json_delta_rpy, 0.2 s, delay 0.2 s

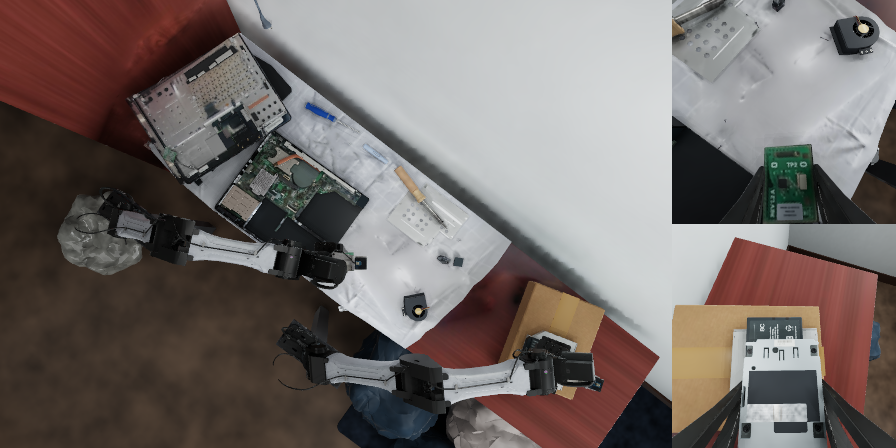R 353 -794 119, 11 -55 -83, -97 -25 4, 75. L 253 -220 54, 31 -45 -84, -82 -58 1, 50. Camera 282 -170 1265, 3 2 -100, 59 -81 0

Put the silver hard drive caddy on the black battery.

{"right": {"rotation": {"roll": -0.1, "pitch": -0.1, "yaw": -0.1}, "grip": 0.62}, "left": {"position": {"x": 3.8, "y": -9.3, "z": -9.4}, "rotation": {"roll": -0.1, "pitch": 0.0, "yaw": -0.2}, "grip": 0.38}}
